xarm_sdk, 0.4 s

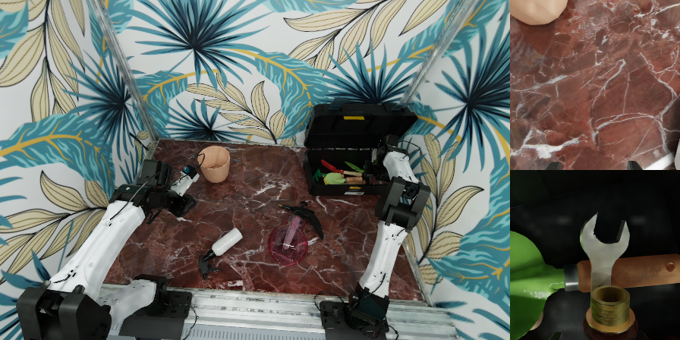R 548 -504 46, 34 -23 -91, -20 -96 17, 44. L 275 244 173, 48 -29 -83, -51 -86 1, 42. Camera -101 20 817, 64 1 -77, 6 -100 3
right.set_servo_cartesian([548.4, -503.5, 45.5, 169.5, -22.2, -7.7])
right.set_gripper_position(390)
left.set_servo_cartesian([275.4, 244.5, 172.8, 179.6, -34.1, -30.2])
left.set_gripper_position(372)

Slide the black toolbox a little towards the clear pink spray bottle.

right.set_servo_cartesian([537.0, -497.7, 115.9, 169.5, -24.2, -7.6])
right.set_gripper_position(396)
left.set_servo_cartesian([275.3, 244.2, 172.5, 179.5, -34.1, -30.2])
left.set_gripper_position(371)
